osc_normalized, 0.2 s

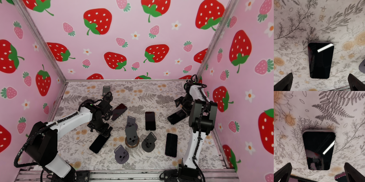R 396 -378 64, -5 8 -100, -86 -51 0, 95. L 242 159 90, 0 1 -100, -51 -86 -1, 95. Camera -120 -61 917, 64 0 -77, -1 -100 -1

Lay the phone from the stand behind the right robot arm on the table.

[-0.004, -0.011, -0.007, 0.000, 0.003, 0.003, -1.00, 0.000, 0.000, 0.000, 0.000, 0.000, 0.000, -0.99]
